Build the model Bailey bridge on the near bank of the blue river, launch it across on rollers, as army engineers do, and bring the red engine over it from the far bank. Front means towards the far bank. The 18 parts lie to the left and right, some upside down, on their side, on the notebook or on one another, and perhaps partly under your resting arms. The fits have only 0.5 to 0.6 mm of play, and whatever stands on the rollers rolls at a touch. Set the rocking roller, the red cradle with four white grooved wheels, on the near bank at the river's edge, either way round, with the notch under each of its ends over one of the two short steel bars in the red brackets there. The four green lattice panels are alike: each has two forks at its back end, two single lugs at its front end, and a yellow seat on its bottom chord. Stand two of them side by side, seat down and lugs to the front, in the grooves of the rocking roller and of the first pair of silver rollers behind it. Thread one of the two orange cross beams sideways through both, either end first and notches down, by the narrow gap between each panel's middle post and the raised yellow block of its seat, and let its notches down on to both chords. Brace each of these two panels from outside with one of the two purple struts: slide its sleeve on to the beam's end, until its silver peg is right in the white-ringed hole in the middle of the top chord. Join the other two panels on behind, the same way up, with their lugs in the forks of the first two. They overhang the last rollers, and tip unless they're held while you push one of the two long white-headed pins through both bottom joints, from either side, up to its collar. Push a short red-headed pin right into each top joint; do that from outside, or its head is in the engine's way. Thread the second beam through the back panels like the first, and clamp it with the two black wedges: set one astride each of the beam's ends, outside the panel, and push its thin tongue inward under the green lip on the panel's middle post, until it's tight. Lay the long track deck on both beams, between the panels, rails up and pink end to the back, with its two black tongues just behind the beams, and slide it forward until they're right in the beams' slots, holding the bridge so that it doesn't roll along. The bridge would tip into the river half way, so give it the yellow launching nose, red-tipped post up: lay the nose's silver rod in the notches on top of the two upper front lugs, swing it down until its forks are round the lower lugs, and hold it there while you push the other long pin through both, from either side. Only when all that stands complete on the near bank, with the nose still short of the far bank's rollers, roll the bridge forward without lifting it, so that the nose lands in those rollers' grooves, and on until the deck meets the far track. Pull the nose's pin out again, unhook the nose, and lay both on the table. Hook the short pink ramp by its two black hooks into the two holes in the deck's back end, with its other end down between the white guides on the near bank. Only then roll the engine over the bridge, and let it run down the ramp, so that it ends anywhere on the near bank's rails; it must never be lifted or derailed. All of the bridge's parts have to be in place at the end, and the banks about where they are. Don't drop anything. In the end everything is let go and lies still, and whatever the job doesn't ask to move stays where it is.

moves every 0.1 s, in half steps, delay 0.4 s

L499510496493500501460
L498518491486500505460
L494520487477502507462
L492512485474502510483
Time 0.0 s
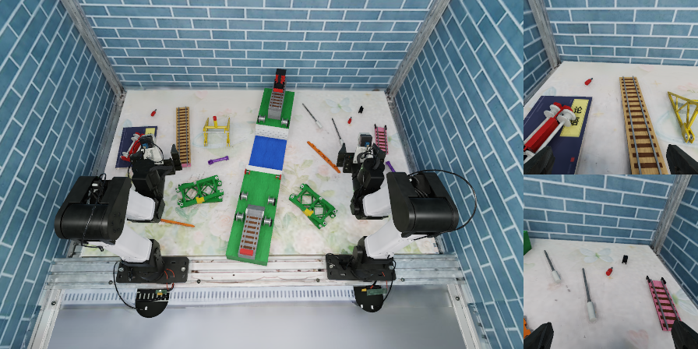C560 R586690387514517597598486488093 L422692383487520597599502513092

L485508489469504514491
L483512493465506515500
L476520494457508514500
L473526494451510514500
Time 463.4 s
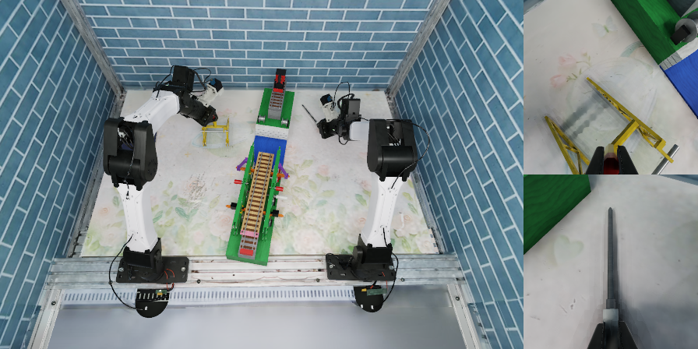C560 R563717430465568565589503545012 L465695417545580539572493431012

R514476413494474490490 L543436476508508506490
R516466409496470490490 L550426475514506507490
R512462407499468493490 L550422475517506504490
R509466401498464491490 L551424474517504504490
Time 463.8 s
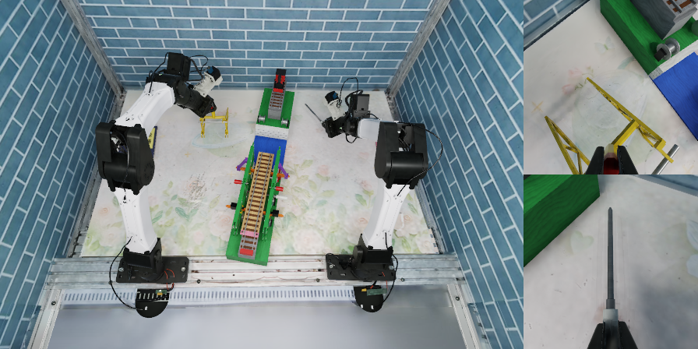C560 R566710424463570561587503549012 L466682416546578542571495430012

R504476425498472494490 L535444483514500504490
R501478422499470496490 L539450484514500504490
R500482415497468497490 L544452483515500502490
R501480398497464497490 L557444480517500501490
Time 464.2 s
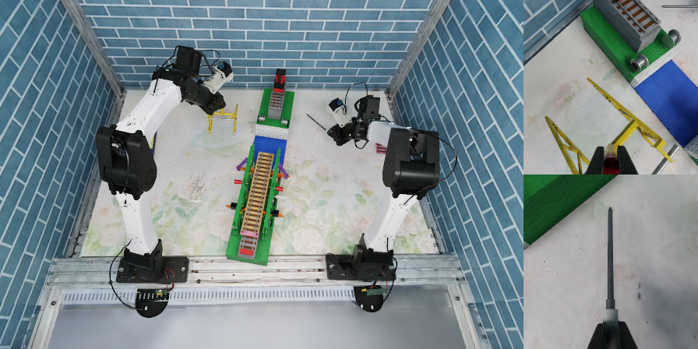C560 R569707412459574554581502559012 L475673412547577543567500426012

R500478421500470497490 L546448486517500501490
R496478419500468500490 L549444486520500499490
R492480414498466501490 L549446486521500497490
R493482397497462503490 L561444481523500496490
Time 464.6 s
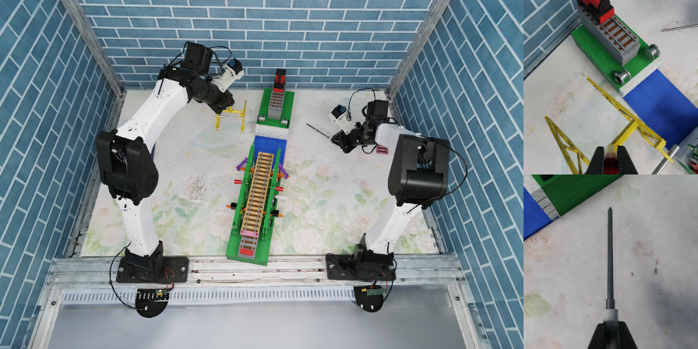C560 R570704401455576546573502568011 L483667408548575545564504424012

R491484417500470503490 L548456488520500496490
R486482417502466506490 L555464484520500496490
R482484412502464509490 L555474484522498494490
R484482405501462510490 L562480480522500494490
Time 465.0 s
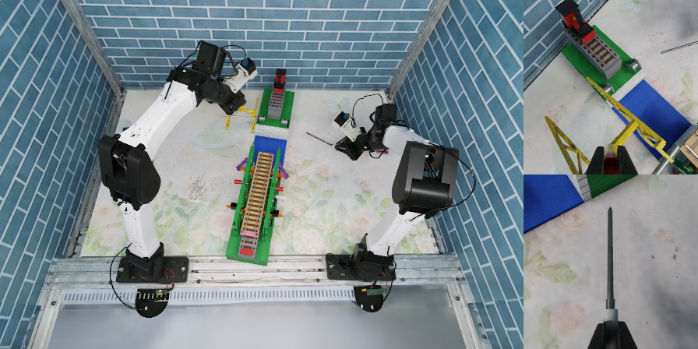C560 R571701391450577539564502577011 L493661404550573547562509422012

R476478399503456513490 L568494472523502493490
R467476396507452518490 L567502473523502490490
R452482417510450521490 L544516480522500492490
R442484439513452524490 L526520493519498491490
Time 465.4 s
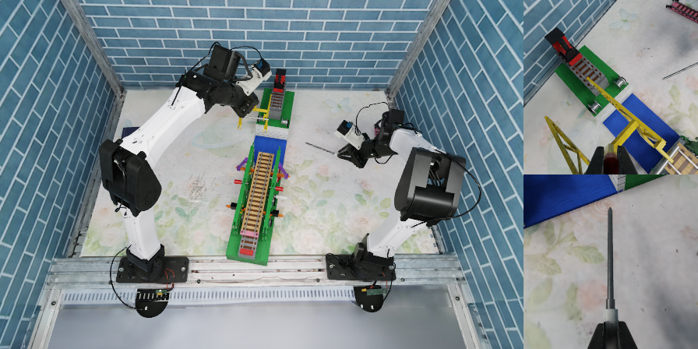C560 R571699382444576533553502585011 L503657399553568550559513420012

R437488470511460522490 L510516502518494493490
R440494489507470520490 L502506506515494492490
R452496494503480516490 L502494509515494492490
R462492502503488513490 L503492503513496494490
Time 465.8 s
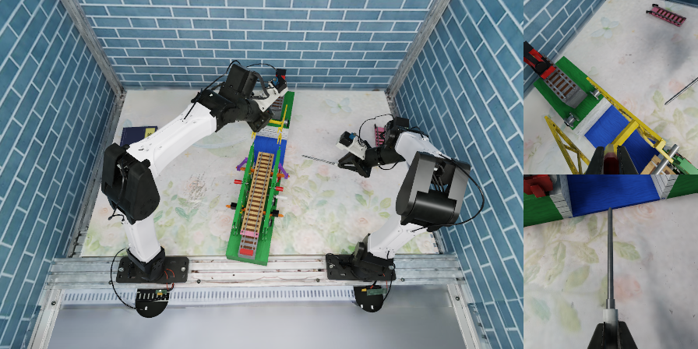C560 R569697371435572523535501594011 L513662392557565550554516417012

R468490506504492510490 L503496500513496494490
R471492507502494509490 L502498499510496496490
R473494502499496508490 L500498500509494495490
R476494500499498508490 L501498502509494495490
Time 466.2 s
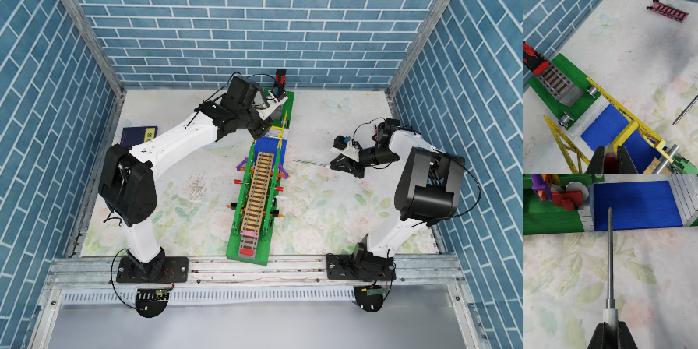C560 R562697370428568516522500598011 L513667391558564551554517418012

R476494497498498507490 L499502498509494495490
R478496496498498507490 L500500500509496498490
R478496493495498507490 L498498501509496498490
R478496490495498507490 L498496501509496498490
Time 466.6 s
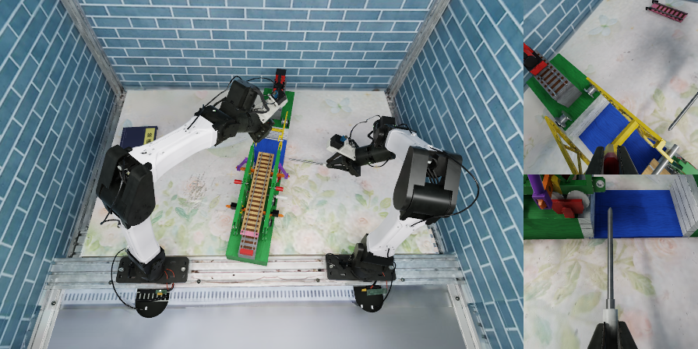C560 R559697371427566516519498598011 L513668390558563552555518418012

R481496487495498507490 L497496500509496498490
R485496489495498507490 L498494501507496499490
R488496489495500507490 L500490503507496496490
R489496488495498507490 L501488504507496496490
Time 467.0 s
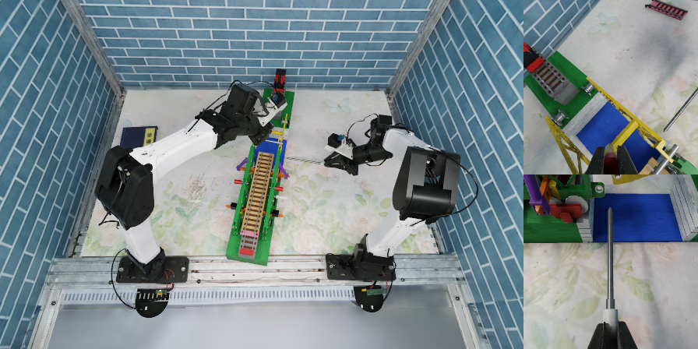C560 R557697372427566516519498598011 L513670389558563552555518418012

R489496488495498507490 L500488506507496496490
R489496488497498508490 L498490504509496498490
R489498488497498505490 L498490504506496498490
R492498488497498505490 L500494503
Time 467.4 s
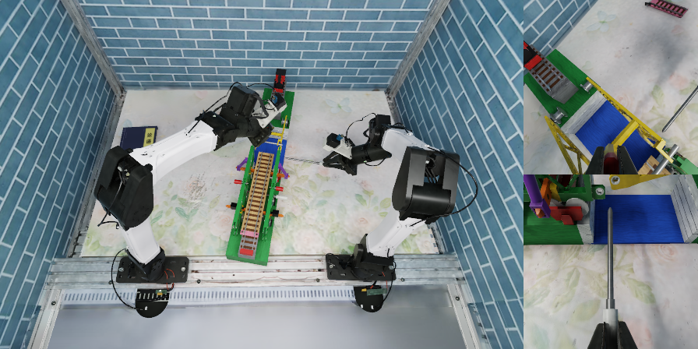C560 R557697372427566515519498598011 L513671388558563552555518418012

R494502490 L501496504
R496502490
R498504491
R500502494
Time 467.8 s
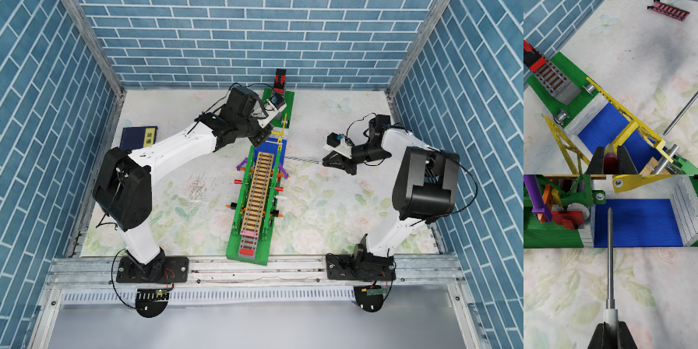C560 R556696372425565515519498598011 L513670389558561554556519419012

hold
hold
hold
hold
